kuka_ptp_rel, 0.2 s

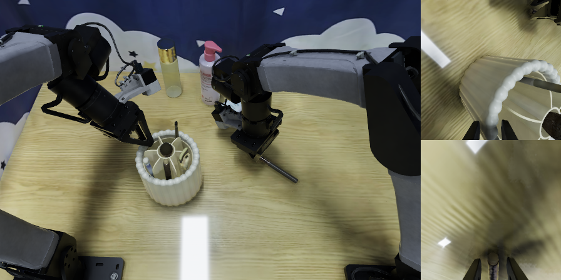R joints 43 124 93 -67 2 -10, 273 -57 17, -9 -12 -99, 80 -61 0, 28. L joints -9 87 63 -65 34 23, 240 182 117, -8 -54 -84, -51 -70 50, 24. Camera -73 36 616, 53 2 -85, 3 -100 -1

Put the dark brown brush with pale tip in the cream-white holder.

R: PTP_REL {A1 0.02, A2 0.07, A3 0.11, A4 -0.10, A5 -0.04, A6 -0.07}
R: GRIP(28.5)
L: PTP_REL {A1 0.01, A2 0.05, A3 0.05, A4 0.00, A5 0.00, A6 0.01}
L: GRIP(19.6)
